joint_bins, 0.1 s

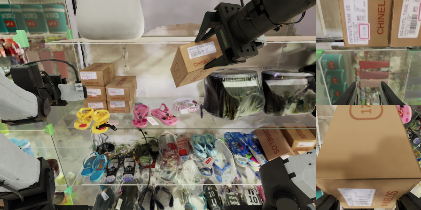R joints 71 51 83 -70 30 111, 144 -106 288, 69 49 -54, -44 -31 -84, 60. L joints 19 61 21 40 19 90, 349 335 156, 100 0 0, 0 1 -100, 25. Camera -250 -3 336, 91 1 -41, 0 -100 -1

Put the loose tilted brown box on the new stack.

128 131 119 145 131 126 139 128 128 128 128 128 128 62
